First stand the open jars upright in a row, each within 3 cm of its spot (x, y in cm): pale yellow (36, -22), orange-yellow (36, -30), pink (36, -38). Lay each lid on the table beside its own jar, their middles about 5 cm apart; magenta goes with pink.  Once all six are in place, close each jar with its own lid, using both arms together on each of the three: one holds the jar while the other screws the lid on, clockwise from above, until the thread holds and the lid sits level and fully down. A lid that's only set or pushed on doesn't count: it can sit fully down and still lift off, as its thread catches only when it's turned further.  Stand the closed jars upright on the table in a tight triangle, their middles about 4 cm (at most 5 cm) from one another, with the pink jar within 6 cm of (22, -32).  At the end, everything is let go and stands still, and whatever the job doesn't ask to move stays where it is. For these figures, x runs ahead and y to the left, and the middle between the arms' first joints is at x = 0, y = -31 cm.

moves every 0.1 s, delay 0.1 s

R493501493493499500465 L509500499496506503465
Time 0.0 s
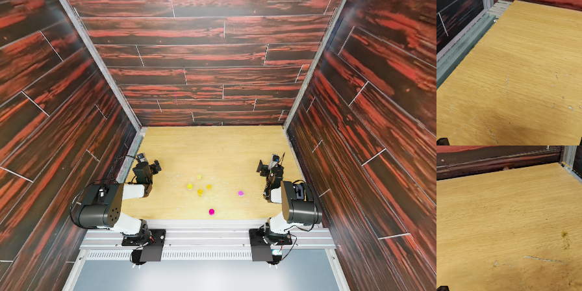C551 R573695371515529594598507482091 L392697373466541585593499538091

R487502487487497500465 L517500498493513506465
R481502481481496499482 L524500496489518509482
R479505478477496499500 L530499496488521510500
R479514475471496499500 L533501496487523511500
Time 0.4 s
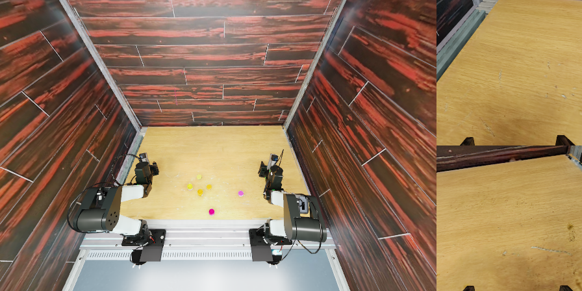C551 R569692368511537592599506486057 L395697371472545585596506529057

R481521471468496498500 L533501497486524511500
R482523468467496498500 L532499498486524512500
R482522466467497498500 L532498498486524512500
R481518465468497498500 L533499497486525512500
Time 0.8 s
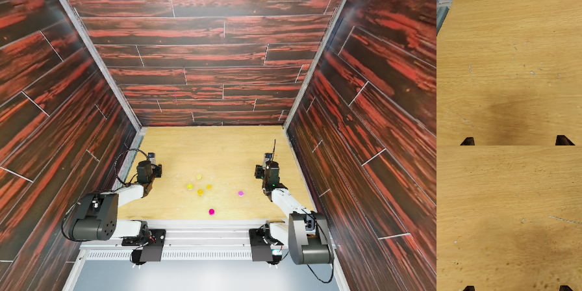C551 R560695361505561579600502492057 L405698370487555583598519502057

R482513465469497498500 L532501495486525511500
R483511464470497498500 L532501494486524511500
R483510464471498498500 L532500494486524511500
R483512463470497497500 L532498494487524511500
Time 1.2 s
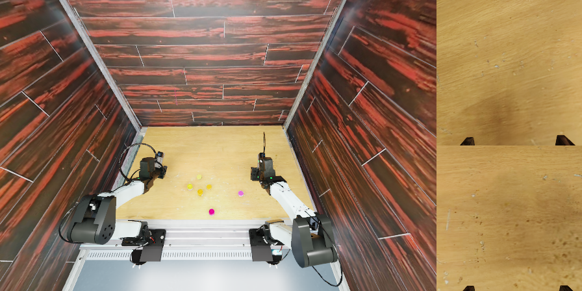C551 R553696354501580561600500498057 L414699369499565576593528477057

R483512463470497497500 L531499493486524511500
R484509463470497497500 L530501492485524511500
R484507463471497497500 L530504491484524511500
R483506463471497498500 L530506489484524512500
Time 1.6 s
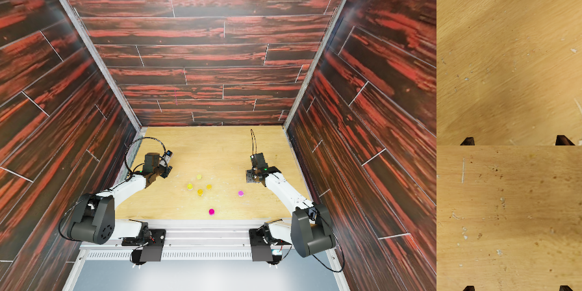C551 R547698347500591540600499503057 L422697369507573568584533456057

R482506462471497498500 L530506488484524512500
R481505462471497498500 L529506488484524511500
R481503461471496498500 L528505489484524511500
R481506461477498499500 L528505488484524511500
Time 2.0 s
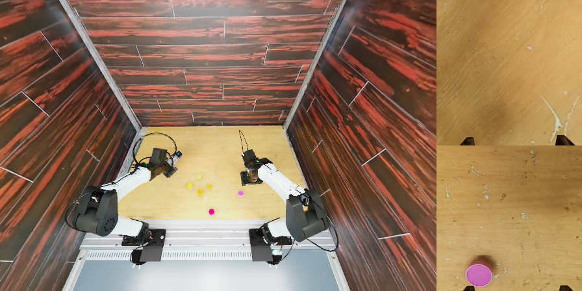C551 R539699340500599516600499509057 L431698367513582555567534434057

R481509461483499499500 L528504487484524511500
R488517468489501499500 L528504486484524511500
R495525476492502498500 L527504485484524511500
R501521484494503498500 L526504484483524511500
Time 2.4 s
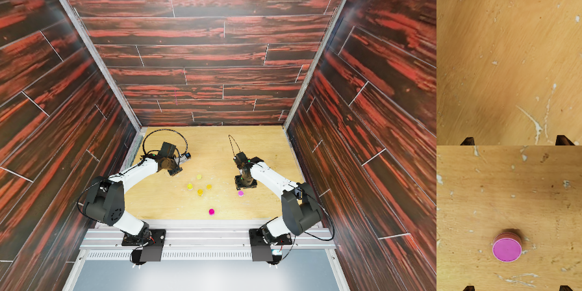C551 R533704331499600502599500512057 L442698367515591539543530415057

R501512492496502499500 L526504483483524511500
R499504496 L525504483482523511500
R500502495 L524505482482523512500
R501502494497500499500 L523505481482523512500
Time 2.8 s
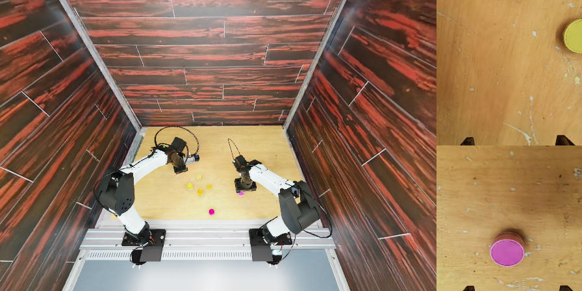C551 R532706331499600502599501510057 L451698366512596524520522404057

R502502493497500498500 L522504480482523512500
R502502493497500498500 L521503480482523513500
R503502492497500498500 L520503480481523513500
R503502492496500498500 L518506480484518511500
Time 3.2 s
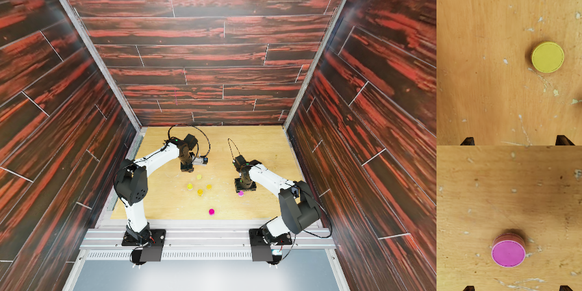C551 R532706331499600502599501510057 L461698365507599511496511401057

R503502492496500498500 L515508479487512509500
R503502492496500498500 L510508478490507507500
R503502493497500498500 L506505484493504505500
R503502493497500498500 L502507489495502504500
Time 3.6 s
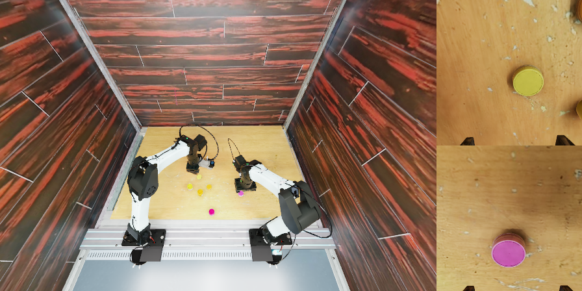C551 R532706331499600502599501510057 L467700362502600503486504401057

R503502493497500498500 L499509492496501504500
R503502493497500498500 L499512493496501503500
R503502493497500498500 L500514493496501503500
R503502493497500498500 L500515492496501503500
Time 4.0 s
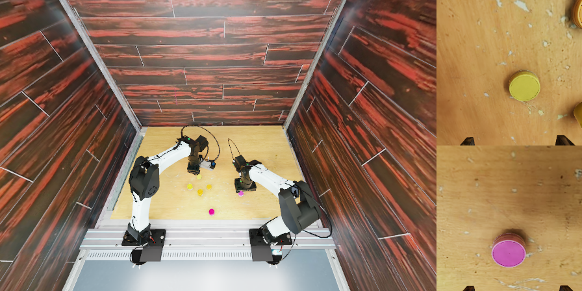C551 R532706330499600502599501510057 L467701362502600503485503401057

R503502494497500498500 L499517491495501503500
R502501496 L499516490495500503500
R502500498 L498513491496500503500
L498510491496500503500
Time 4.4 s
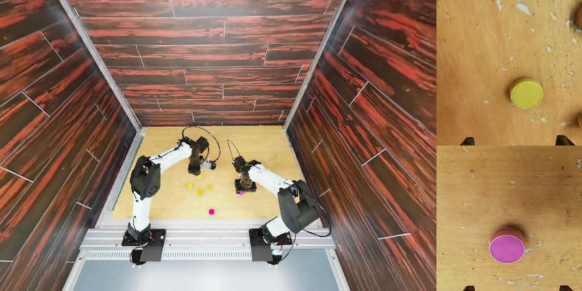C551 R533707329500600499599500510057 L468704361502600503484503401057

L498508491496500503500
L498507491496500503500
L497508491496500503500
L497508491496500503500
L497508491495500503500
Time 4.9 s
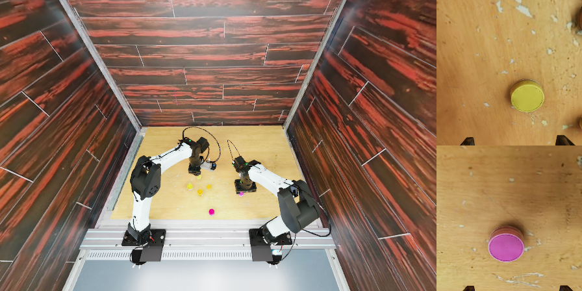C551 R533707329501600499599499510057 L468704362502600503484503401057

L497507491495500503500
L497507491495500503500
L497506491495500503500
L497506491496500503500
L497505492496500503500
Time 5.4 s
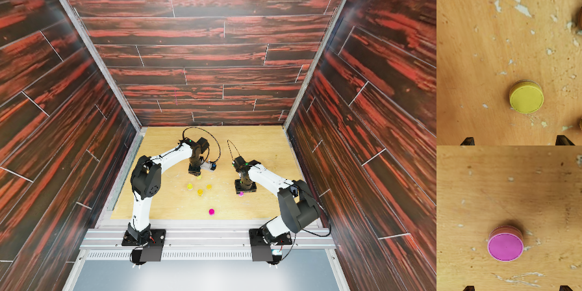C551 R533707329501600499599499510057 L468705361501600502484502401057

L497503492496500502500
L497503492497500502500
L497503492497500502500
L497503492496500502500
L497503493497500502500
L497503493497500502500
L498503493497500502500
L497503493497500502500
L497503493497500502500
L498503493497500502500
L500514489496500503500
L503525486495500503500
L501536484494500504500
L498541484494500504500
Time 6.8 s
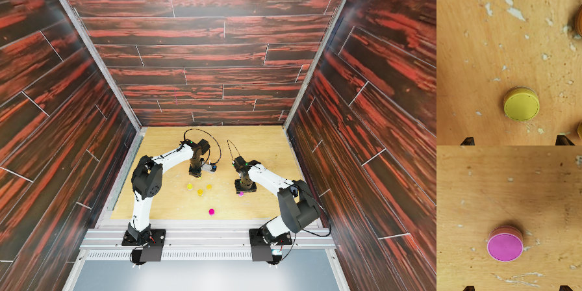C551 R533707329501600499599499510057 L469709359500600500483500401057

L497532489496500503500
L499522494
L501514498500499500490
L501513497499499500490
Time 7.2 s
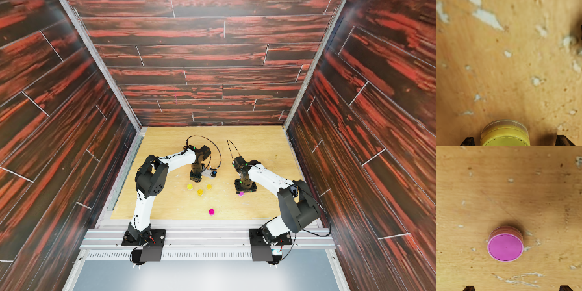C551 R533707329501600499599499510057 L468718357498600497483497401054

L500512495498500501481
L499511492497500501486
L498511490496500501488
L497511489495500502495
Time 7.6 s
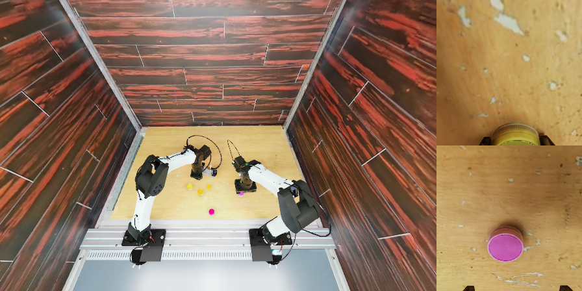C551 R533707329501600499599499510057 L469718359499600501484500401032

L497511489495500502486
L497511489495500502487
L498500490495500502488
L498489490495500502488
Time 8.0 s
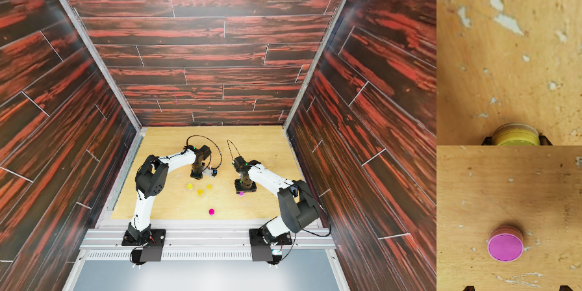C551 R533707329501600499599499510057 L469718359499600501484500401031

L498484490495496502488
L499479492496492501490
L501478495498485500490
L501479496499480500490
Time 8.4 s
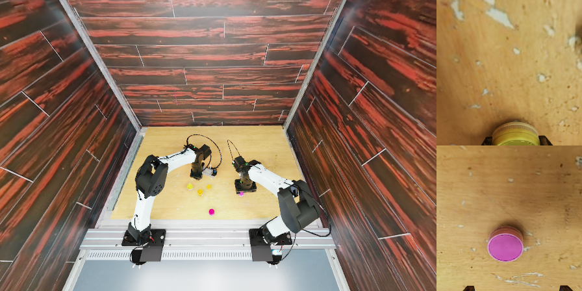C551 R533707329501600499599499510057 L468716357497600498488497401031

L501478496499476499490
L502477497500473499490
L502475498501472499490
L502474499502471499490
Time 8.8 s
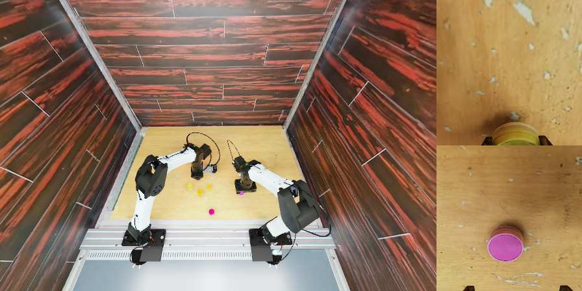C551 R533707329501600499599499510057 L468714357496600496509496401031

L501472499502471498490
L500471498502471498490
L499470498503471498490
L498470499503471498490
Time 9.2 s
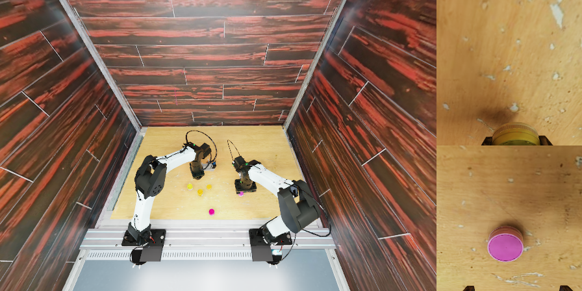C551 R533707329501600499599499510057 L467712356495600495535497407031

L496473498503471498490
L494475497503471498490
L492479496503470498490
L490482493502470499490
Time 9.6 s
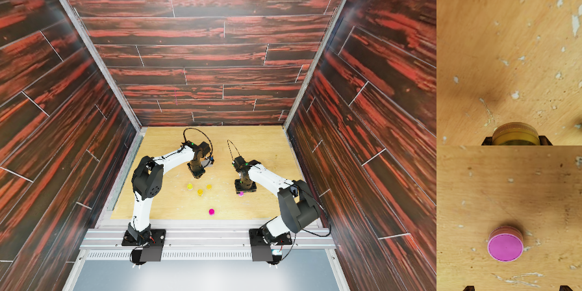C551 R533707329501600499599499510057 L467708355497600496558499419031

L489486494502470499490
L489488496502470499490
L489490498503470498490
L490491499503470498490
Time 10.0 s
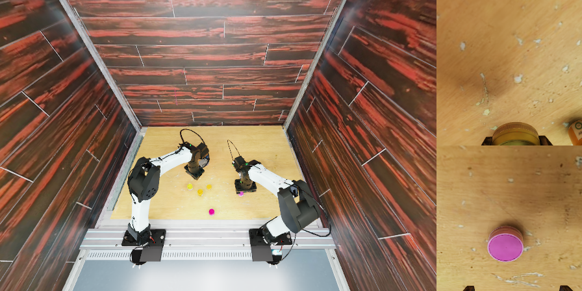C551 R533707329501600499599499510057 L464708352497600496578500437031

L491492500504470498490
L493493502504470498490
L494495502504470499490
L495496503504470499490
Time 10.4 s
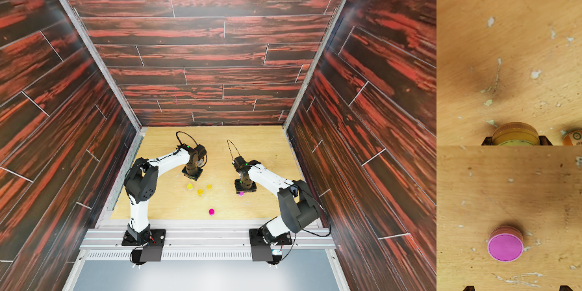C551 R533707329501600499599499510057 L462710351497600496593501463031

L495501503504477499490
L496503504504484498490
L496503505504490498490
L497501506504493498490
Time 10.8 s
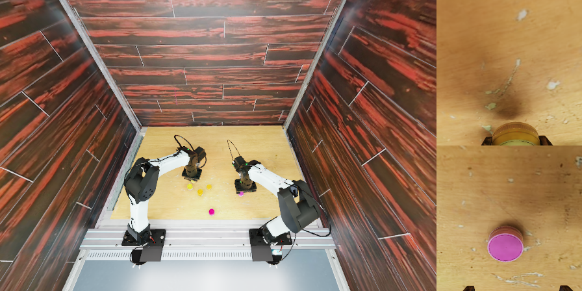C551 R533707329501600499599499510057 L461714350497600496598502480031

L498500506503495498490
L498500506503496499490
L497501505502497499490
L496503504
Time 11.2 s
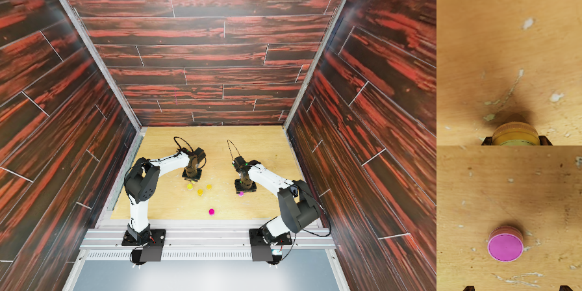C551 R533707329501600499599499510057 L462715351499600498598501482031

L496505502
L496504502
L495502502
L495501502
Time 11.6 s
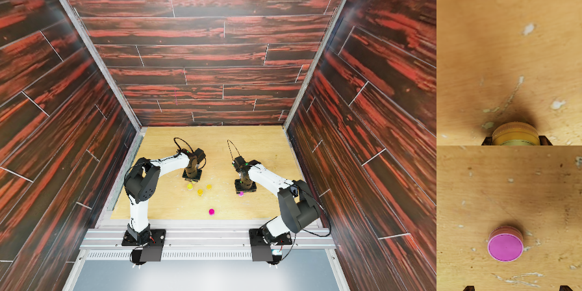C551 R533707329501600499599499510057 L462716351500600499598500482031

L495500501
L495500501
L494500500
L494500500
L494500500
L495500501
L494500501
L495500500
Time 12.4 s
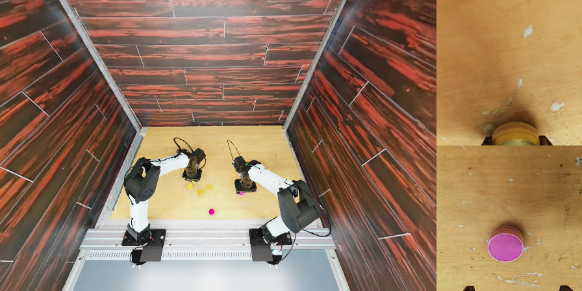C551 R533707329501600499599499510057 L462717351500600499599499483031

L496500500
L496500500
L496500500
L496500499
L496500499
L496500499
L496500500
L496500500
L497500500
L497500499
L497500499
R497509505 L497502499
R494519509501500501500 L497505498
R494529510 L497504499
R495537507 L498503500
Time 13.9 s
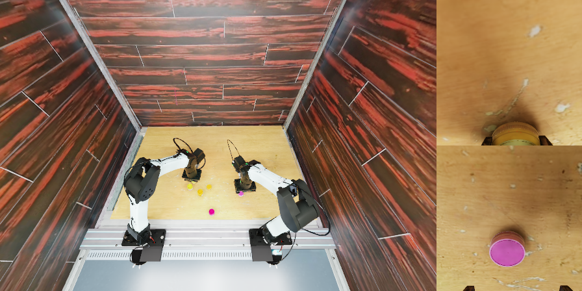C551 R532709331500600501599500510057 L461718351500600498599500484031

R498534503 L499501501500499501518
R499526501 L498500501500499501518
R499520501500500501490 L498500501500499501513
R499519499500500500490
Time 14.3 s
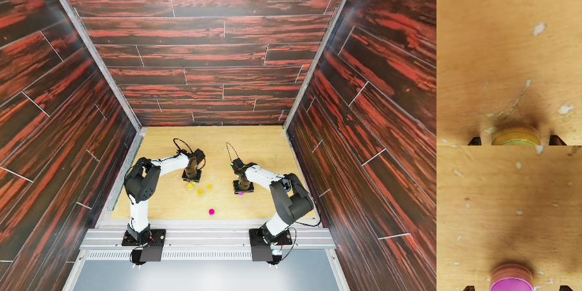C551 R531715332500600501599500510054 L461718351500600498599500484047

R500517496499500500482 L498488501
R501514496498500499486 L499476501
R501511496498500499488 L499461501501500501508
R502510495497500499495 L501449502503501500508
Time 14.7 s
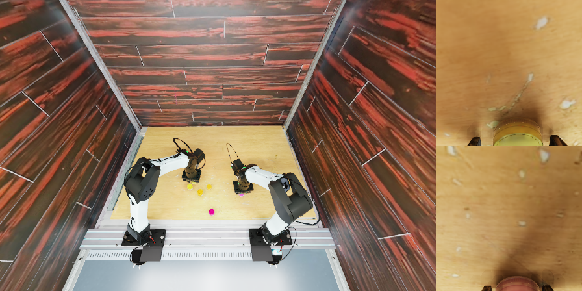C551 R531717333499600502599501510032 L461715351499600497599501484051

R502510495497500499500 L500448501503501500505
R502510495497500499487 L504452490505502499500
R502510495497500499487 L508460479505503500500
R502502494497500499488 L513471467505504500500
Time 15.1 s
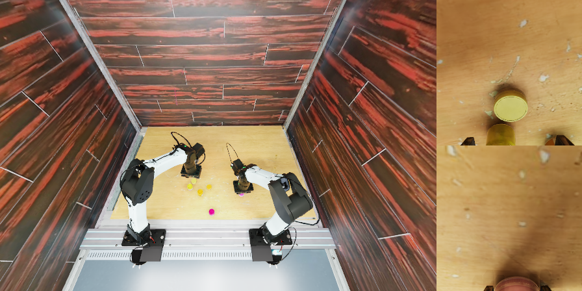C551 R531717333499600502599501510031 L462705351500600499599500484056

R502494494497500499488 L518481459505504500500
R501487495497500499488 L517489458506503500500
R500477497 L518491462507502499500
R498469499 L520489466509501498500
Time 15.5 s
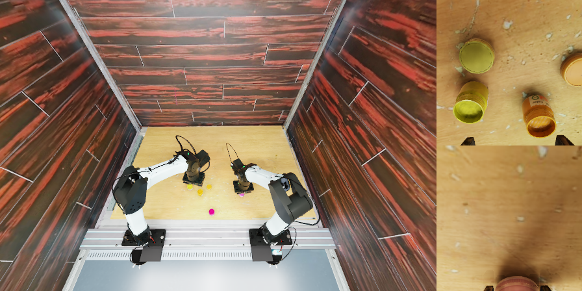C551 R531716332500600501599500510031 L467701337500600501597501478056

R498465498 L523488467510501497500
R500475495 L516488479508499497500
R495483496497499499490 L516489479508499497500
R489489499497498499490 L516490477508499497500
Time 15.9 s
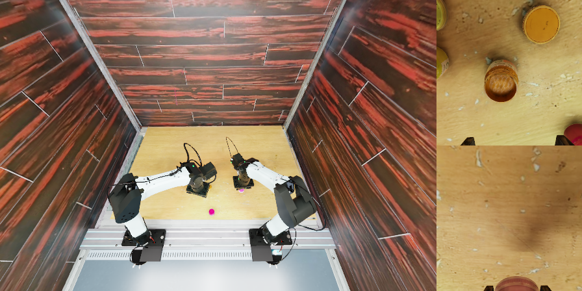C551 R530706334499600502599501510031 L474700325501600506597501474056

R482489504497499499490 L518490470509500497500
R486495503497500499490 L516489476508501497500
R481501506496500498490 L516489478508500496500
R476503509496500498490 L516489477508500497500
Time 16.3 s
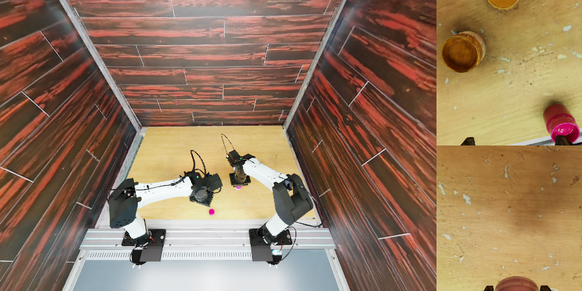C551 R525703337499600503599501513031 L479700315502599510596501471056

R467503516497500498490 L518490470509500497500
R476503511 L515490477507500497500
R477503511498501499490 L512492484507499497500
R475503512497501498490 L511495488506498497500
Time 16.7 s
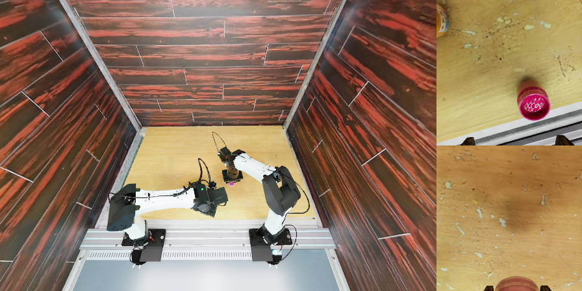C551 R516703342499600502599501515031 L484700305503599514595502468056

R467504517497501498490 L513497486507499497500
R465509517497500498490 L512508489505500497500
R470513513497501498490 L509516498504499498500
R481513507497501498490 L504517504503498499500
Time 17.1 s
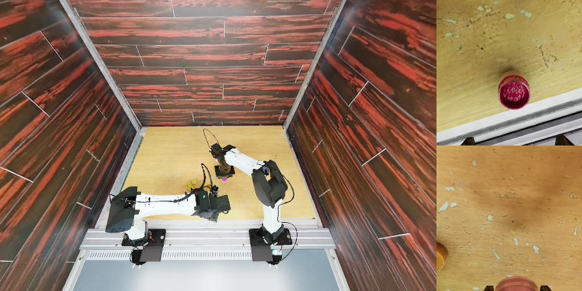C551 R505704350499600502599501516031 L488701301505598517595500468056

R490518501497501498490 L503510505503499500500
R496521498497501498490 L504501505504500499500
R496523499498501498490 L503497504504500498500
R496524499 L502497504503500499500
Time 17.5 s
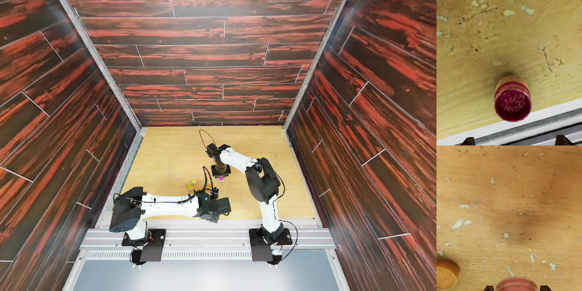C551 R501707352500600501599500516031 L488705301505598518595501469056

R497523498 L501497504503500500500
R499521497 L500497504
R500520497 L500497503
R500520497 L500497504
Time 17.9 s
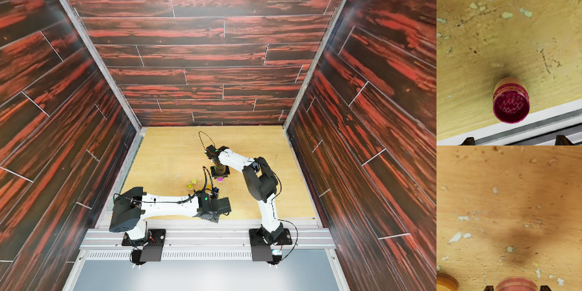C551 R501711352499600501599500516031 L488705301505598518595500469056

R501520496 L500497504
R501520496 L500497504
R501517496 L500497503
R500514496 L500497503
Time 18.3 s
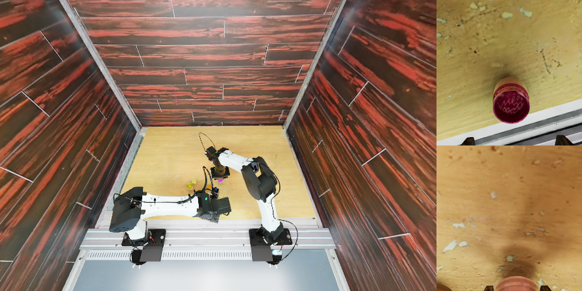C551 R500714352499600501599500516031 L488705301505598518595501469056

R501512496 L500498503
R501511495498501498490 L500498503
R502511495497501498490 L500498503
R502511495497501498490 L500498502
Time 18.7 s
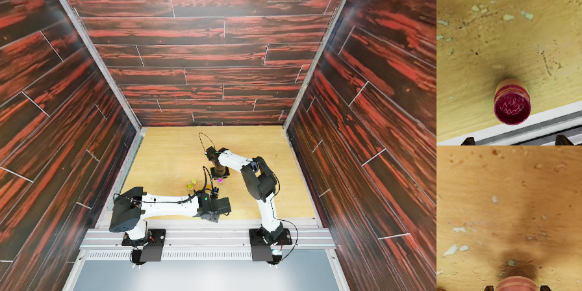C551 R500714352499600501599501516031 L488705301505598519595501469056

R502511495497501498490 L500498502
R502511495498501498490 L500498502
R501510495498501498490 L500498502
R501509495 L501498502
R501507496 L501498501
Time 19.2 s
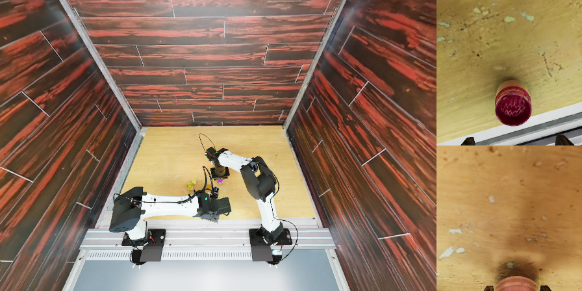C551 R500715352500600501599500515031 L488705302505598520595501469056

R501507496 L501498501
R501507496 L501498500
R501507496
R501507496 L501498500
R501506497 L501498501
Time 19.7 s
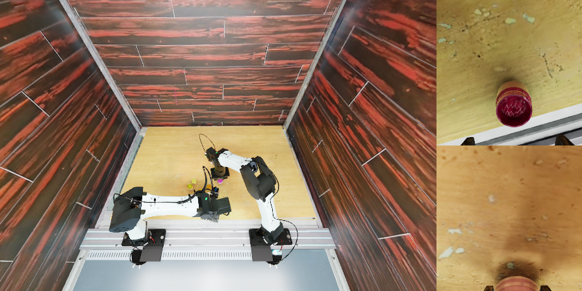C551 R501716352500600500599500515031 L488705302505598520595502469056

R501504498 L501498501
hold
hold
hold
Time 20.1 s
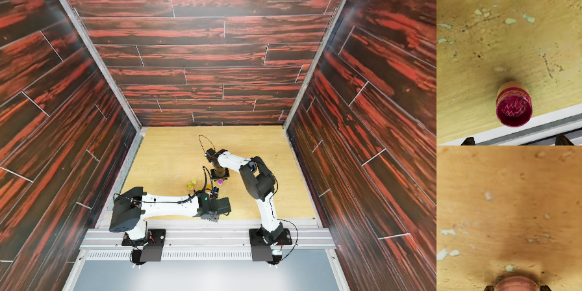C551 R501717351501600499599499515031 L488705302505598520595502469056

R501503500 L502509503
R501506499499500500490 L503521507
R501506499 L504531509500500499500
R501505499 L502538511
R502505498499500499518 L502530509500500498490
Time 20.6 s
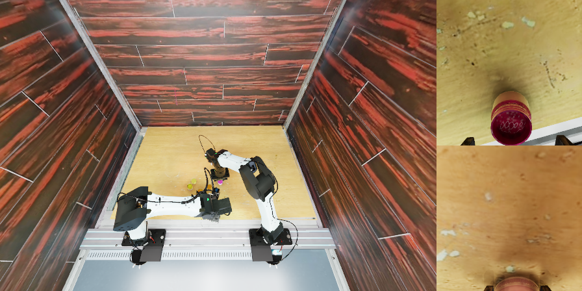C551 R501717351501600499599499515031 L489710303504598520595502470056

R502505498499500499518 L504520506500501497490
R502505498499500499513 L505510503500501497481
R501502499 L504506502500501498486
R500489500 L500506501499501499489
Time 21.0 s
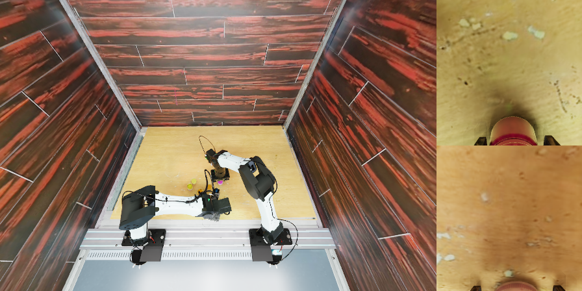C551 R501718351501600499599499515048 L490716305506598521596501470036

R500478500 L498505500499501500495
R500463501 L498504500499501500486
R500450502 L497504500499501500486
R500449501 L497504500499501500487
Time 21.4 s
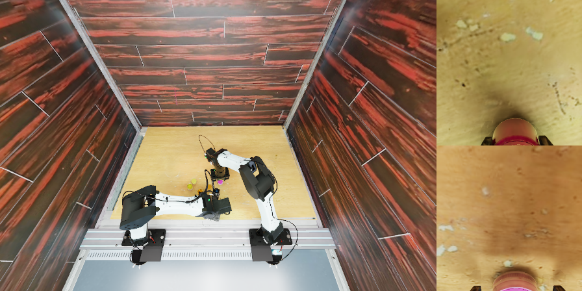C551 R500714351502600498599498515048 L490716305506598521596501470031

R511451497501502501508 L496493498499501500488
R522455494501503501508 L496482495499501500488
R535465492501504501500 L496470494
R544475492501504501500 L497460494500500499490
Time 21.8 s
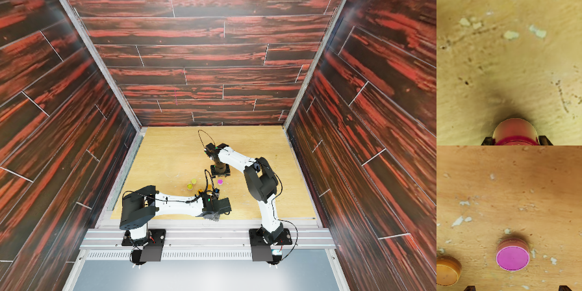C551 R503704351501600499599499513055 L489714305504598520595503470031

R546485492500504500500 L499457496
R544488493 L500466503
R542489495502501501500 L499477510499499500490
R543488496503501502500 L499484517
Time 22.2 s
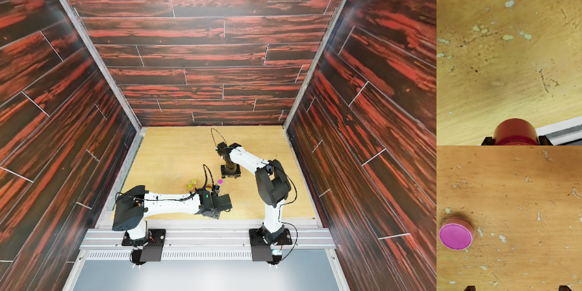C551 R517703347503600496600497507055 L490705305506598521596500471031

R543487498504501503500 L502489528499499501490
R543487499505500503500 L504495536
R542489498504500503500 L507500539499500501490
R541489498504499502500 L507502539
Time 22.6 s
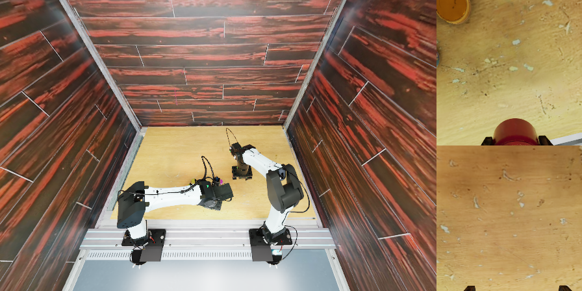C551 R532702345502600495600498501055 L492701315505597522597500475031

R540490498504499502500 L509501539
R540491497504499502500 L510500540498502500490
R534491498504498502500 L511500540
R528491499504498502500 L510501540498502500490
